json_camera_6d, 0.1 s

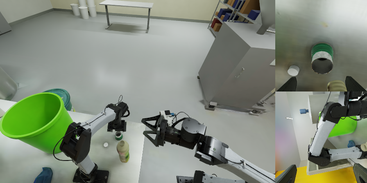R 32 155 508, -92 -17 36, 11 76 64, 91. L -138 273 827, -5 69 72, 100 2 5, 74. Camera 884, 3 -69 -72
{"right": {"position": [0.032, 0.155, 0.508], "rotation": [0.382, -0.629, 0.677, 0.115, 0.759, 0.641], "gripper": 0.091}, "left": {"position": [-0.138, 0.273, 0.827], "rotation": [-0.022, -0.721, 0.692, 0.999, 0.016, 0.049], "gripper": 0.074}}

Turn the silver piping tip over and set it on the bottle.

{"right": {"position": [0.041, 0.134, 0.488], "rotation": [0.445, -0.463, 0.766, 0.021, 0.861, 0.508], "gripper": 0.092}, "left": {"position": [-0.136, 0.276, 0.827], "rotation": [-0.027, -0.705, 0.709, 0.999, 0.006, 0.043], "gripper": 0.075}}
